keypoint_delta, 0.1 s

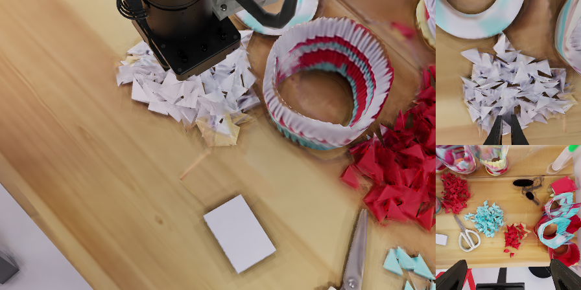R 265 320 -59, 32 90 30, 67 1 -75, 92. L -15 579 311, 5 100 6, 54 2 -84, 11. Camera 620, 3 94 35, 100 -3 0

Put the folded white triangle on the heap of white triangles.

R500500500 L503502509503499501512500493
